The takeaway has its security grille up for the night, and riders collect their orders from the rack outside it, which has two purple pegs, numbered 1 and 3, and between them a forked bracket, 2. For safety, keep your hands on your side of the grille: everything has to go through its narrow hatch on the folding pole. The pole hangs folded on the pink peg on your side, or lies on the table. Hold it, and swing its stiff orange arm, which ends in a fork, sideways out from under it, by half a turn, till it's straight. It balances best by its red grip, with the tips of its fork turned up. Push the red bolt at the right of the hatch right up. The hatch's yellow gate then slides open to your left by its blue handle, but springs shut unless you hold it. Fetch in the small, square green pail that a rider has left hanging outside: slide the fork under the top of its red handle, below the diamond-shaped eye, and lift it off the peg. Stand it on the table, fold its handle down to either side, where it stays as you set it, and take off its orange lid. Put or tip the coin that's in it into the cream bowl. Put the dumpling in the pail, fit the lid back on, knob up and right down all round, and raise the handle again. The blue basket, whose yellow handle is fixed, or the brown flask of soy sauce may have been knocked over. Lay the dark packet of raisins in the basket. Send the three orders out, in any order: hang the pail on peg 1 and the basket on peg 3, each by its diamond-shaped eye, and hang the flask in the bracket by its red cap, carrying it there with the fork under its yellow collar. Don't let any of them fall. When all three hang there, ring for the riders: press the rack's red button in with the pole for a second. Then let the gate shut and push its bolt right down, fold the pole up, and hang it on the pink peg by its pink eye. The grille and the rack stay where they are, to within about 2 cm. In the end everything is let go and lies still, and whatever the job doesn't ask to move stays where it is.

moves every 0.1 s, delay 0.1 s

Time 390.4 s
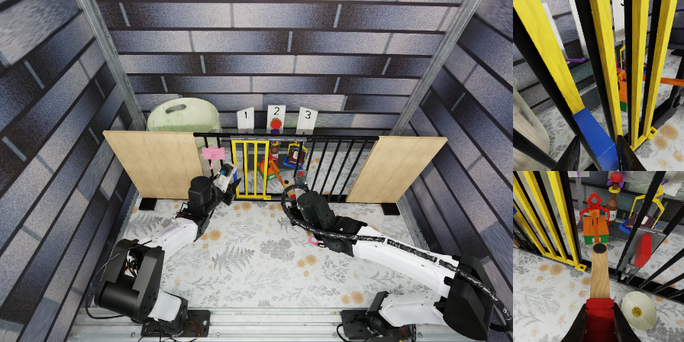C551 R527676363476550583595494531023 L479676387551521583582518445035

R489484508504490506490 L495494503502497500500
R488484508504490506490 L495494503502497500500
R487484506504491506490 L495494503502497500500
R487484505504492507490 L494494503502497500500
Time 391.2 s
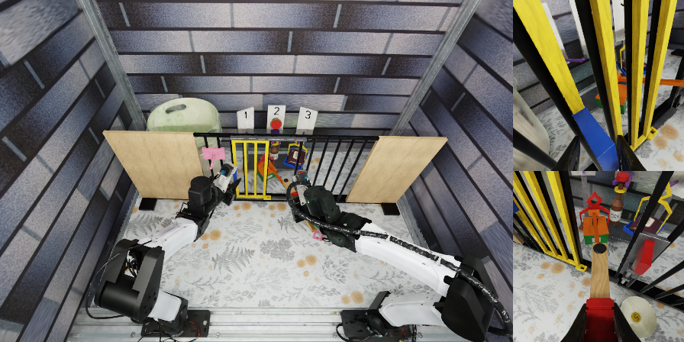C551 R528676366470551580592495538023 L479676387551521583582518445035

R489484503504496506490 L495494503502497500500
R492487503504497505490 L495494503502497500500
R496490502503499503490 L495494503502497500500
R498492502 L494494503502497500500
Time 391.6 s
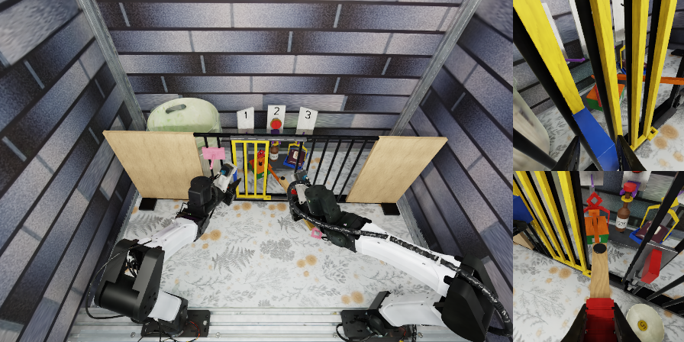C551 R525674366464547580591498542023 L479676387551521583582518445035

R500495501 L494494503502497500500
R500497501 L495494503502497500500
R501498501 L495494503502497500500
R501497501 L494494503502497500500
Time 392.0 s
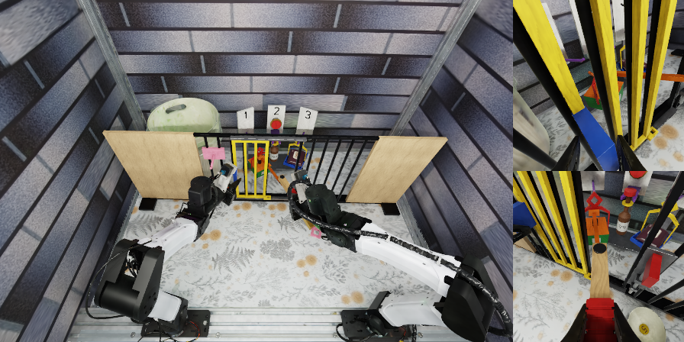C551 R525673366464546581591499542023 L479676387551521583582518445035

R501498500 L494494503502497500500
R500498500 L495494503502497500500
R500498501 L495494503502497500500
L495494503502497500500
L494494503502497500500
L494494503502497500500
R501502500 L495494503502497500500
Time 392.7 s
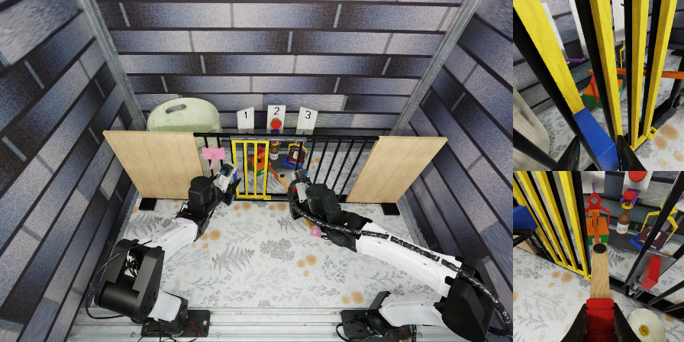C551 R525672366464546581591499541023 L479676387551521583582518445035

R501502500 L495494503502497500500
R501502500 L495494503502497500500
R500502499 L495494503502497500500
R500502499 L495494503502497500500
R497503503 L495494503502497500500
R494503507498500499490 L495494503502497500500
R492503508 L494494503502497500500
R491506509 L495494503502497500500
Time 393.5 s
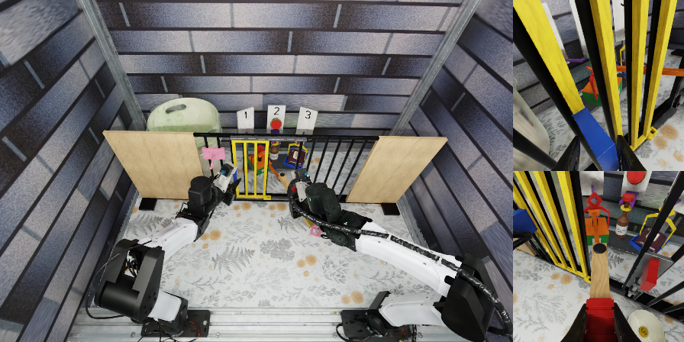C551 R524671367464545582591499541023 L479676387551521583582518445035

R494510508497500498490 L495494503502497500500
R495512506497500498490 L495494503502497500500
R495510507497500498490 L495494503502497500500
R495509508 L494494503502497500500
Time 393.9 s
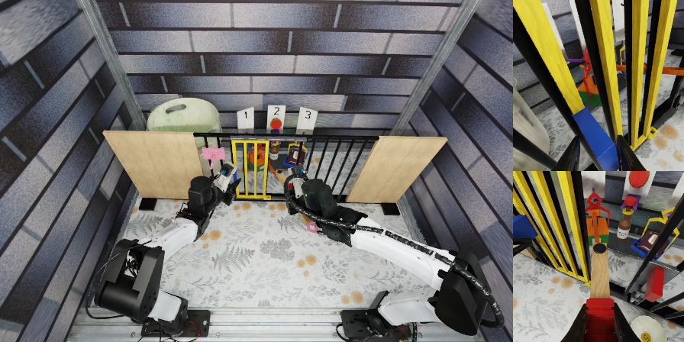C551 R522670370464545582591499541023 L479676387551521583582518445035

R495508508 L495494503502497500500
R497509505 L495494503502497500500
R498510502 L495494503502497500500
R498510501 L494494503502497500500
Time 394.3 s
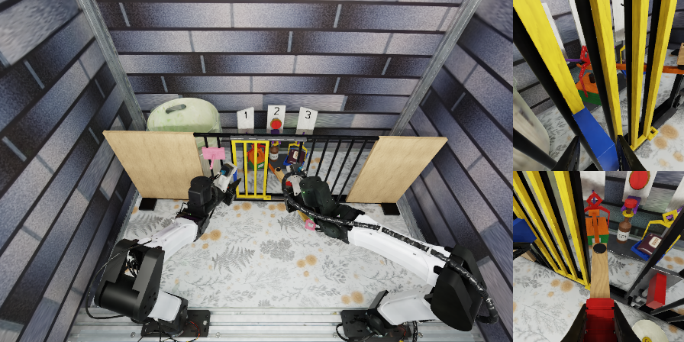C551 R521670371465545582592499540023 L479676387551521583582518445035

R498510501 L494494503502497500500
R499510501 L495494503502497500500
R499509501 L495494503502497500500
R499507500 L495494503502497500500
R499504499 L495494503502497500500
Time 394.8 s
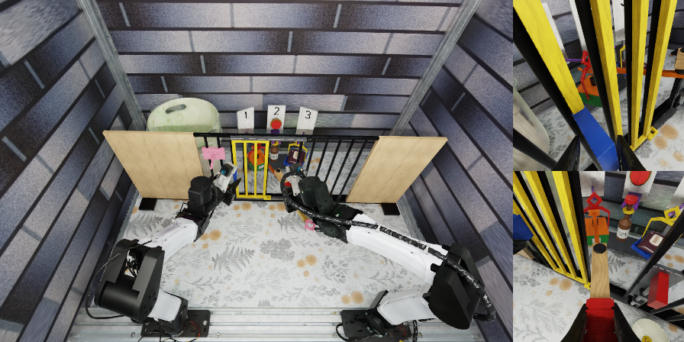C551 R521672372465547581592498540023 L479676387551521583582518445035

R498502499 L495494503502497500500
L494494503502497500500
L495494503502497500500
L495494503502497500500
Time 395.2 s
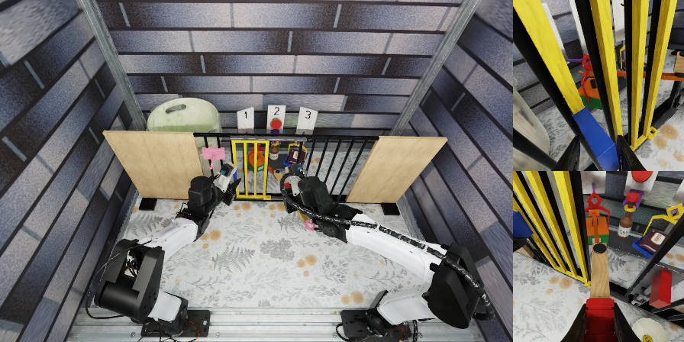C551 R521672372465548581591498541023 L479676387551521583582518445035

L495494503502497500500
L495494503502497500500
R500499501 L494494503502497500500
R499498502 L494494503502497500500
R499497503501501500490 L495494503502497500500
R499496504 L495494503502497500500
R500497503 L494494503502497500500
R501497502 L495494503502497500500
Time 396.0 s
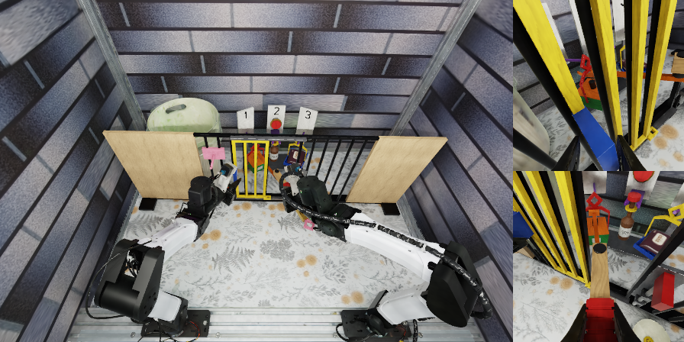C551 R521672372465548581591498541023 L479676387551521583582518445035

R501497501 L495494503502497500500
R501497501 L495494503502497500500
R501497501 L494494503502497500500
R502497501 L495494503502497500500
R502498501 L495494503502497500500
R501498501 L495494503502497500500
R501498501 L495494503502497500500
L495494503502497500500
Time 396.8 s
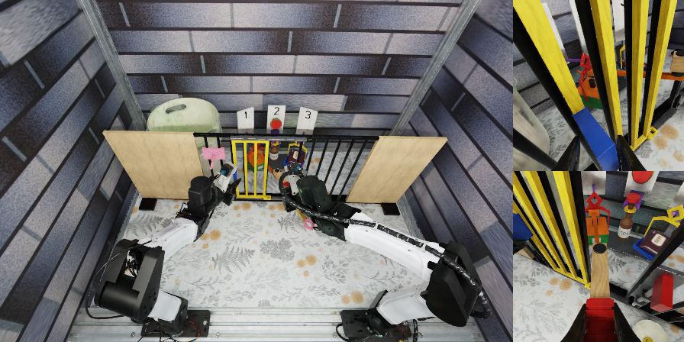C551 R521672372465547581591498540023 L479676387551521583582518445035

L495494503502497500500
L494494503502497500500
L494494503502497500500
L495494503502497500500
L495494503502497500500
L494494503502497500500
L495494503502497500500
R499499501 L495494503502497500500
R499498501 L494494503502497500500
R497499504 L495494503502497500500
R496500506 L495494503502497500500
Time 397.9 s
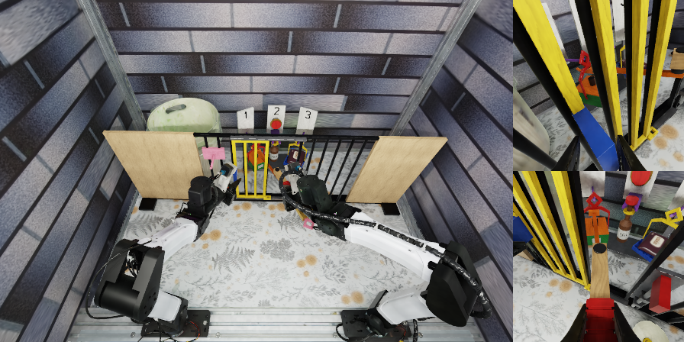C551 R521671373465547581592498540023 L479676387551521583582518445035

R496503506 L495494503502497500500
R496503506 L494494503502497500500
R496503507 L495494503502497500500
R496502506 L495494503502497500500
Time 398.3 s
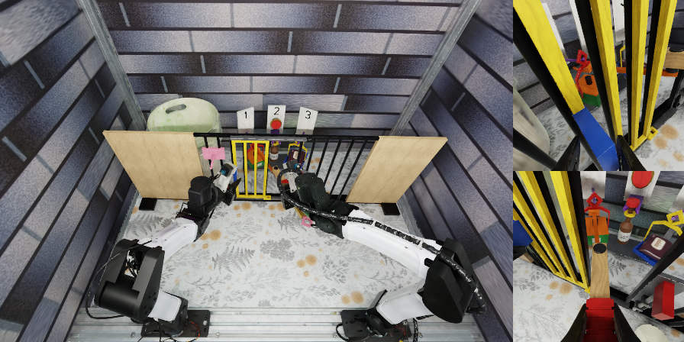C551 R519671374466547581592498540023 L479676387551521583582518445035

R497502504 L495494503502497500500
R499502502 L494494503502497500500
R499502501 L495494503502497500500
R499502501 L495494503502497500500
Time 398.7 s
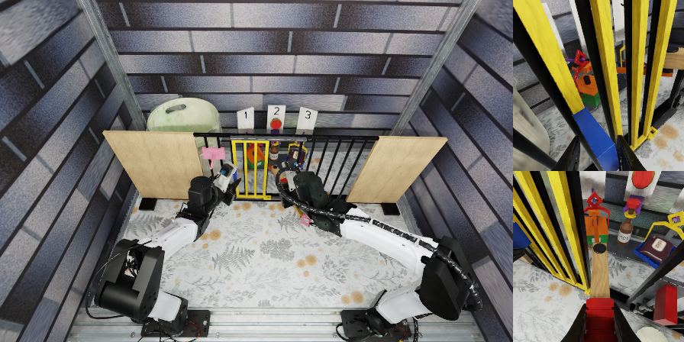C551 R519671375466547582592498539023 L479676387551521583582518445035

R499502501 L494494503502497500500
R499502501 L495494503502497500500
L495494503502497500500
L495494503502497500500
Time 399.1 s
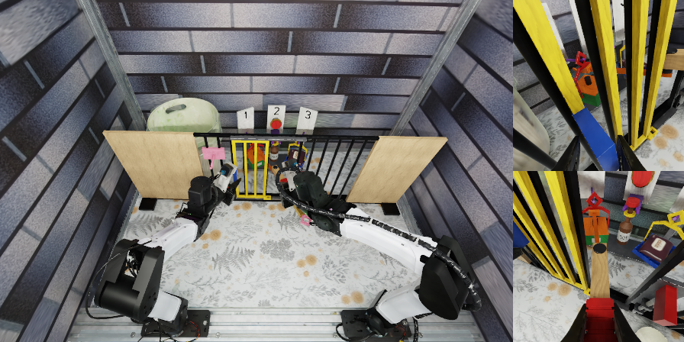C551 R519672376466547581592497539023 L479676387551521583582518445035

R498499500 L494494503502497500500
L495494503502497500500
L494494503502497500500
L495494503502497500500
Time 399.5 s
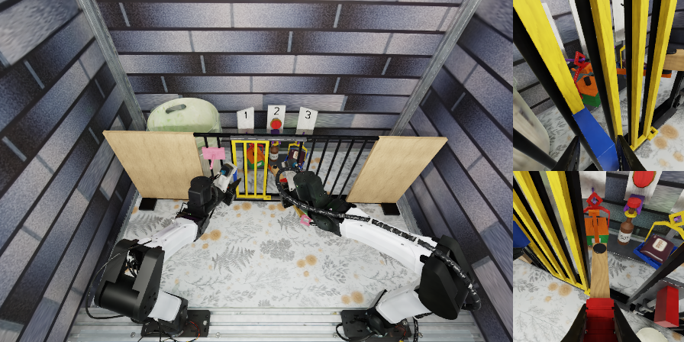C551 R519671376466547581592498540023 L479676387551521583582518445035

L495494503502497500500
L495494503502497500500
L495494503502497500500
L495494503502497500500
L495494503502497500500
L495494503502497500500
L495494503502497500500
L495494503502497500500
L495494503502497500500
L495494503502497500500
L495494503502497500500
L495494503502497500500
L495494503502497500500
L495494503502497500500
L495494503502497500500
L494494503502497500500
L495494503502497500500
L495494503502497500500
L495494503502497500500
L495494503502497500500
L495494503502497500500
R498500502 L495494503502497500500
R496501505 L494494503502497500500
R495501508 L495494503502497500500
R495502509499501500490 L495494503502497500500
R497504506 L495494503502497500500
R499506504499501499490 L495494503502497500500
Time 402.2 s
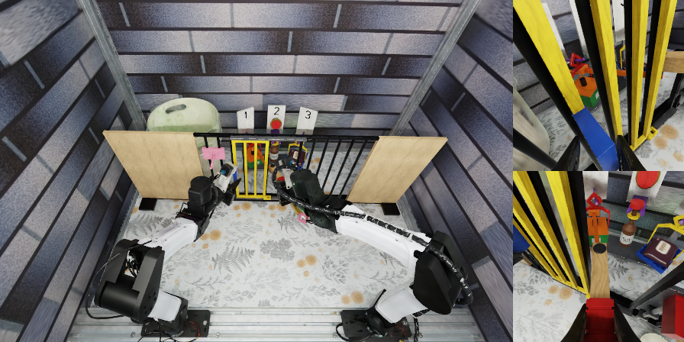C551 R517672378466547581592498540023 L479676387551521583582518445035

R501507501 L495494503502497500500
R502509501 L494494503502497500500
R502511501498501499490 L495494503502497500500
R502512501498501498490 L495494503502497500500
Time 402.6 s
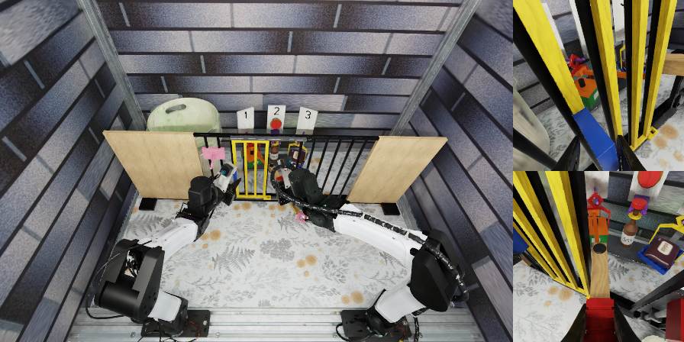C551 R516673379466548581592498540023 L479676387551521583582518445035

R503511500497501498490 L495494503502497500500
R503510500498501498490 L495494503502497500500
R504508499 L494494503502497500500
R504508499 L495494503502497500500
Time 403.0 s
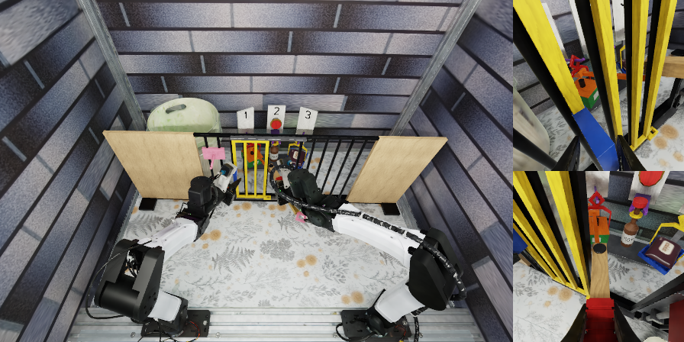C551 R516673379466548581592498540023 L479676387551521583582518445035

R504509499 L495494503502497500500
R504509499498501498490 L494494503502497500500
R504508499 L495494503502497500500
R504508499 L495494503502497500500
R503508499 L495494503502497500500
R503508499 L495494503502497500500
R503508498 L494494503502497500500
R502507498 L495494503502497500500
R502507498 L495494503502497500500
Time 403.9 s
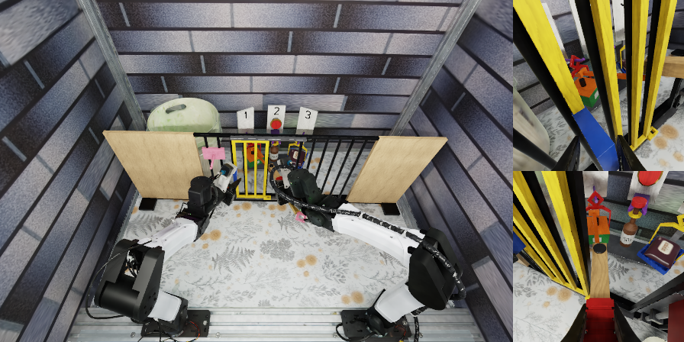C551 R516674379467548581592497539023 L479676387551521583582518445035

R502507498 L495494503502497500500
R502506498 L495494503502497500500
R501504498 L494494503502497500500
R501502499 L495494503502497500500
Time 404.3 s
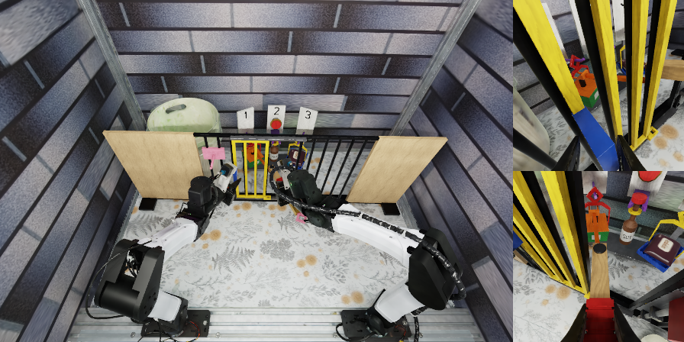C551 R516675379467549581592497539023 L479676387551521583582518445035

L495494503502497500500
L495494503502497500500
L495494503502497500500
L495494503502497500500
L495494503502497500500
R500499499 L495494503502497500500
R501499498 L495494503502497500500
R503500495 L495494503502497500500
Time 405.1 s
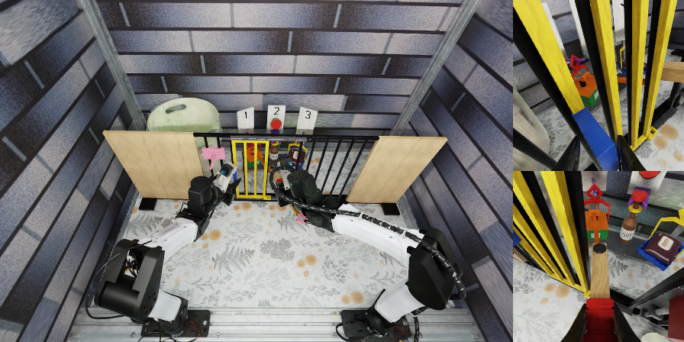C551 R517676379468550580592496539023 L479676387551521583582518445035

R504500493 L495494503502497500500
R505497490 L495494503502497500500
R507496488500499501490 L495494503502497500500
R509496485 L495494503502497500500
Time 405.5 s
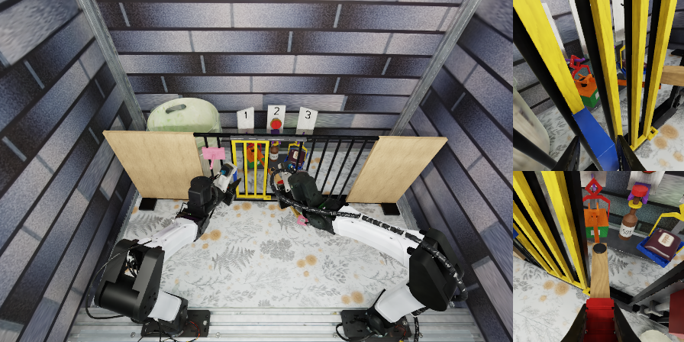C551 R518677377468550580592496539023 L479676387551521583582518445035

R509496484 L495494503502497500500
R510497480 L495494503502497500500
R512493479 L495494503502497500500
R515489476 L495494503502497500500
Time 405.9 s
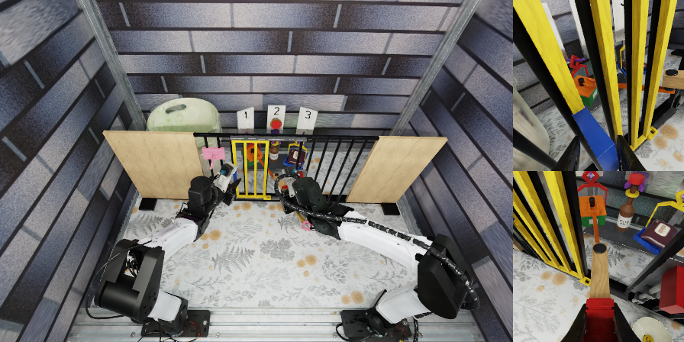C551 R522680373469552579592495539023 L479676387551521583582518445035

R516488475502501502490 L495494503502497500500
R511484479502502502490 L494494503502497500500
R505482483502504502490 L495494503502497500500
R499480488502505502490 L495494503502497500500
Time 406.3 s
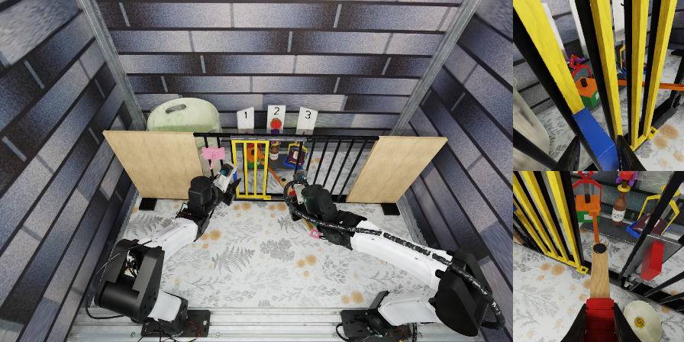C551 R527678367470552580592495538023 L479676387551521583582518445035

R498478491501506502490 L495494503502497500500
R497472493502507502490 L494494503502497500500
R496465496503508504490 L495494503502497500500
R495464497504509504490 L495494503502497500500
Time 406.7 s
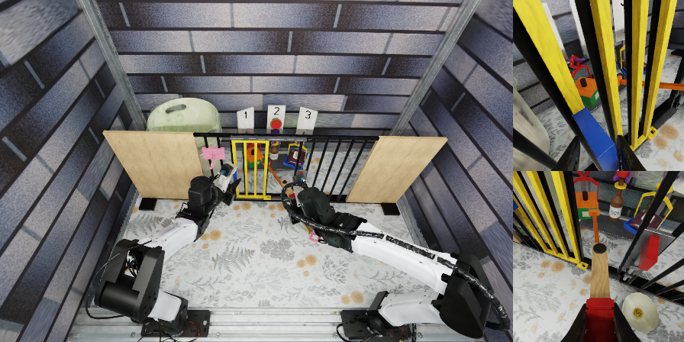C551 R526676364474553581594494534023 L479676387551521583582518445035

R496469497503509503490 L495494503502497500500
R497473498502509502490 L495494503502497500500
R497477498502510501490 L495494503502497500500
R496478499502510501490 L494494503502497500500
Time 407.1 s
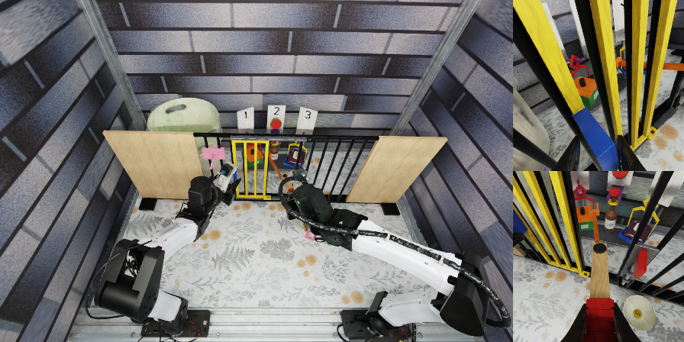C551 R525668363479550584596496527023 L479676387551521583582518445035

R495478500502510501490 L494494503502497500500
R495478502502510502490 L495494503502497500500
R495478503502511502490 L495494503502497500500
R494480505502512502490 L495494503502497500500
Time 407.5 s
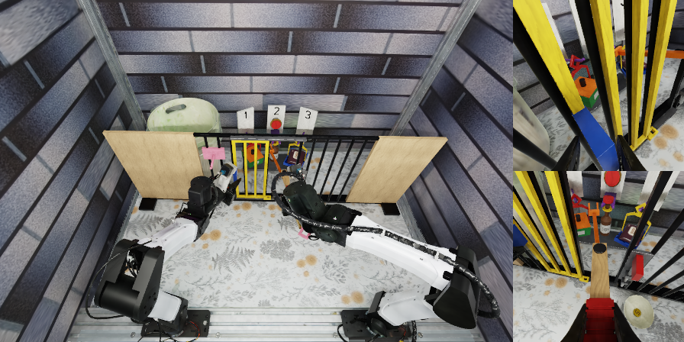C551 R522664364486549586598496519023 L479676387551521583582518445035

R493482506502512501490 L494494503502497500500
R493485509502513501490 L495494503502497500500
R495488510502513500490 L495494503502497500500
R497489508502511500490 L494494503502497500500
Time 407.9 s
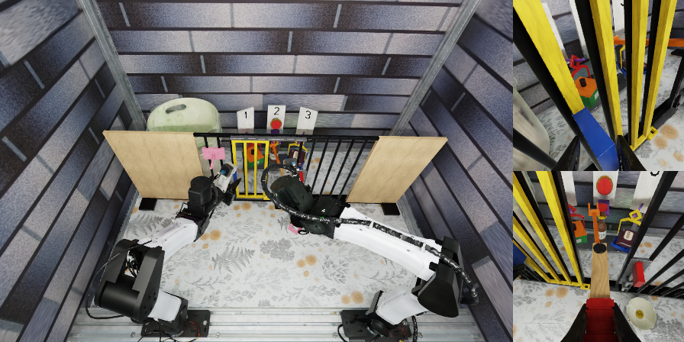C551 R519660368495548587600497507023 L479676387551521583582518445035

R499491507502509500490 L494494503502497500500
R499491505502508500490 L495494503502497500500
R498490505502507500490 L495494503502497500500
R497490506502507500490 L495494503502497500500
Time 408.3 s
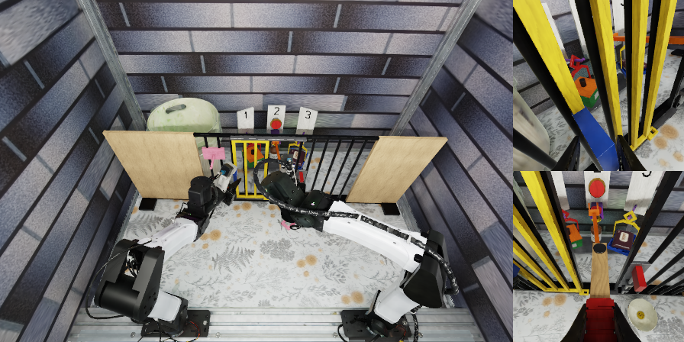C551 R518660370501548588600497501023 L479676387551521583582518445035

R498491506502507500490 L495494503502497500500
R498491505502506500490 L495494503502497500500
R500492503502505500490 L495494503502497500500
R502492500502504499490 L495494503502497500500
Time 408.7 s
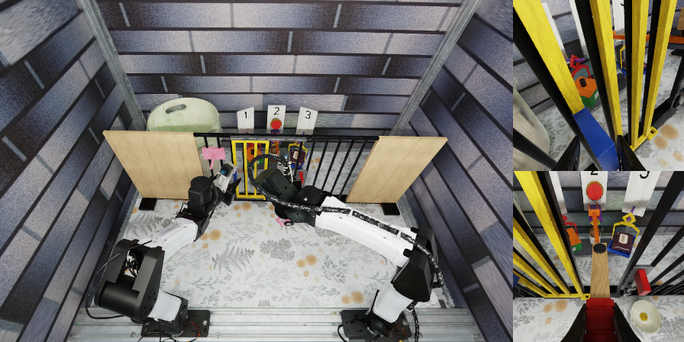C551 R516660373505548588600497496023 L479676387551521583582518445035

R503492499502503499490 L495494503502497500500
R503491499502502499490 L495494503502497500500
R502491499502502500490 L494494503502497500500
R501491499502502500490 L494494503502497500500
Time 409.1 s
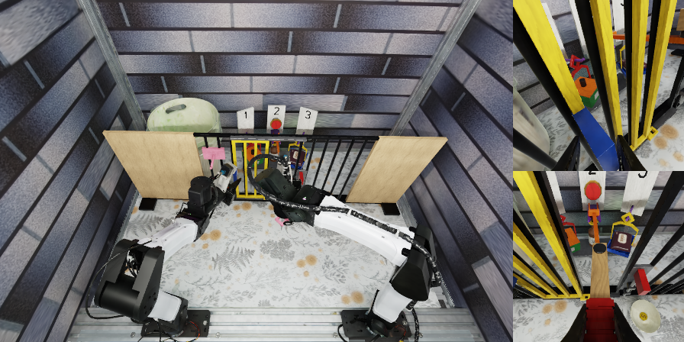C551 R516660373506548588600497495023 L479676387551521583582518445035

R501491499 L495494503502497500500
R500494499 L495494503502497500500
L495494503502497500500
R499502499 L495494503502497500500
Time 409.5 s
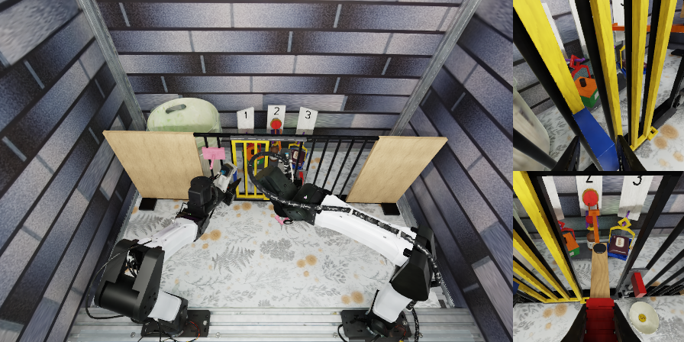C551 R517657373507546588600498493023 L479676387551521583582518445035

R499502500 L494494503502497500500
L495494503502497500500
L495494503502497500500
L494494503502497500500
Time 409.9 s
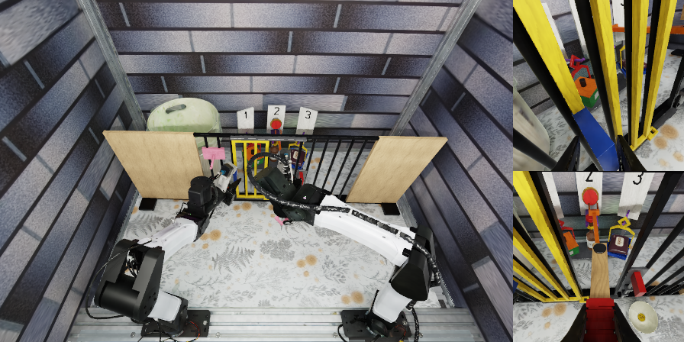C551 R517658373507546588600497493023 L479676387551521583582518445035

L495494503502497500500
L495494503502497500500
R497500505 L495494503502497500500
R495501509500501500490 L495494503502497500500
R493501514 L494494503502497500500
R494502515500502500490 L495494503502497500500
R498501511 L495494503502497500500
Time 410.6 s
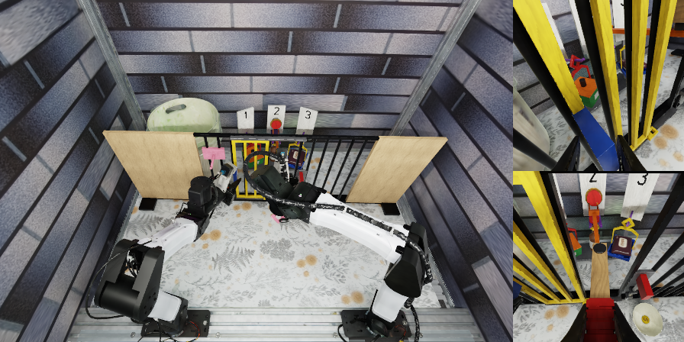C551 R514658375507546588600497493023 L479676387551521583582518445035

R501500511 L494494503502497500500
R503499511501502500490 L495494503502497500500
R502499509 L495494503502497500500
R501500510 L495494503502497500500
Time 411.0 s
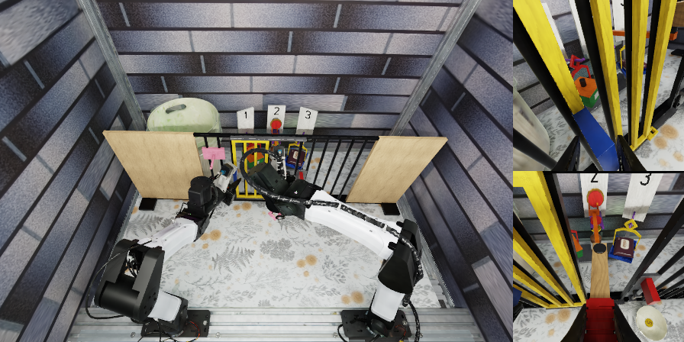C551 R513659377508546588600497492023 L479676387551521583582518445035

R500499511501502501490 L495494503502497500500
R501497511 L495494503502497500500
R501497511 L495494503502497500500
R502498511501502501490 L495494503502497500500
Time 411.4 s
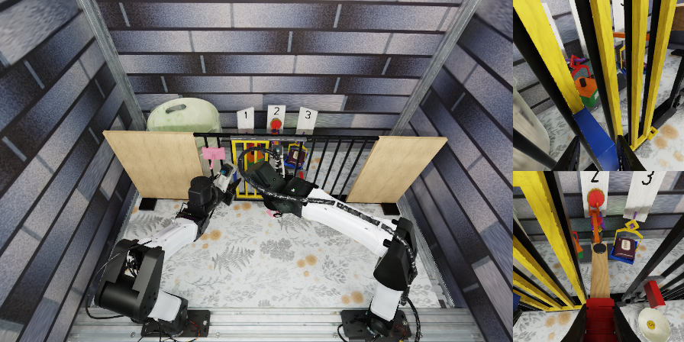C551 R512659379509546588600497491023 L479676387551521583582518445035

R501498511 L494494503502497500500
R502498509 L495494503502497500500
R503498506 L495494503502497500500
R503498505 L495494503502497500500
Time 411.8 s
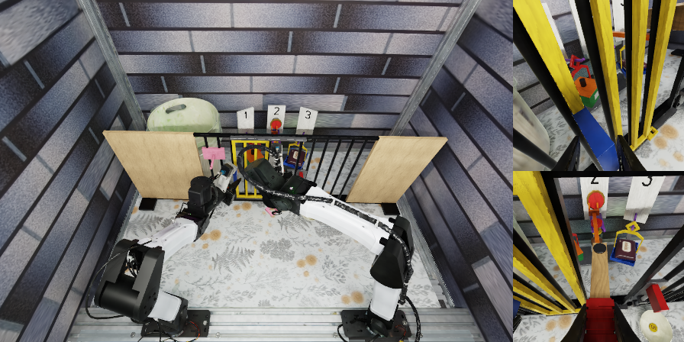C551 R511659381510546588600498490023 L479676387551521583582518445035

R503498505 L495494503502497500500
R503498505 L495494503502497500500
R503498504 L495494503502497500500
R503498504 L495494503502497500500
R502499503 L495494503502497500500
R502499503 L494494503502497500500
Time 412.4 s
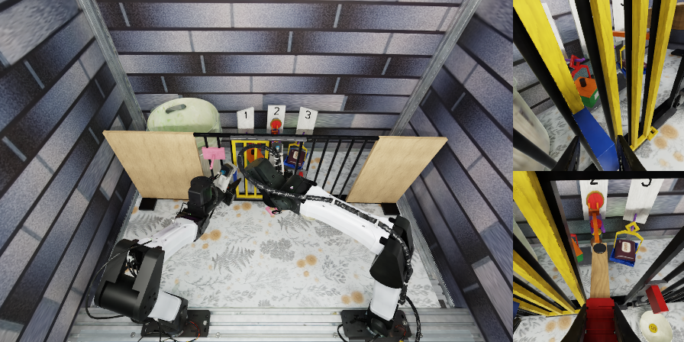C551 R512659381510546588599498490023 L479676387551521583582518445035

L495494503502497500500
L495494503502497500500
L495494503502497500500
R499499501 L495494503502497500500
R499499502 L495494503502497500500
R499499502 L494494503502497500500
R499499502 L495494503502497500500
R499499502 L495494503502497500500
R499499502 L495494503502497500500
R498499502 L495494503502497500500
R498499502 L495494503502497500500
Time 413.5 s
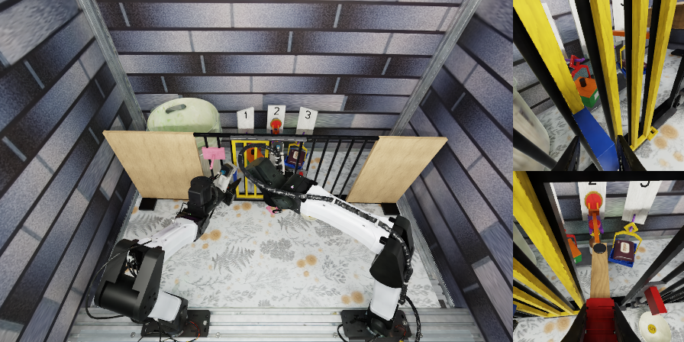C551 R512659382510546588599497490023 L479676387551521583582518445035

R499499502 L495494503502497500500
L494494503502497500500
L495494503502497500500
L495494503502497500500
